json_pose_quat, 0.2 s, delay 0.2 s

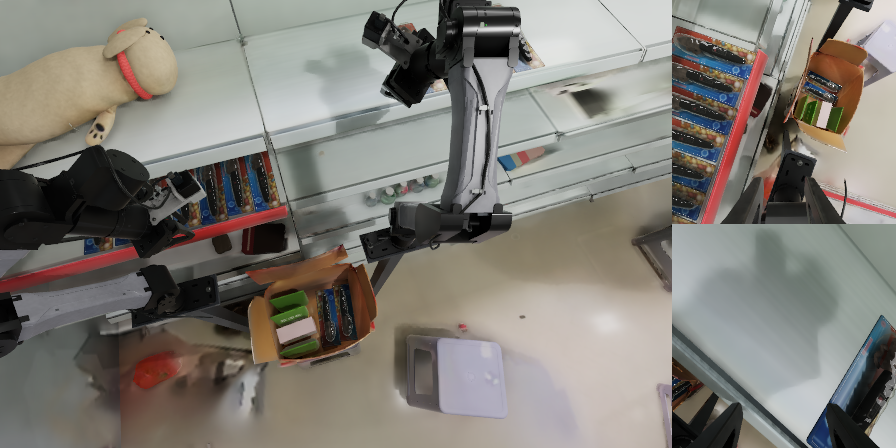R 214 -295 365, 62 20 -75, 63 -70 34, 60. L 55 162 271, 15 -40 -90, -94 -34 0, 30. Camera -233 -52 816, 37 -10 -92, -27 -96 0
{"right": {"position": [0.214, -0.295, 0.365], "rotation": [0.041, 0.852, 0.388, 0.348], "gripper": 0.060}, "left": {"position": [0.055, 0.162, 0.271], "rotation": [0.125, 0.799, -0.559, 0.179], "gripper": 0.030}}

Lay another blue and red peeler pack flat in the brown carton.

{"right": {"position": [0.239, -0.346, 0.379], "rotation": [0.059, 0.877, 0.314, 0.358], "gripper": 0.061}}
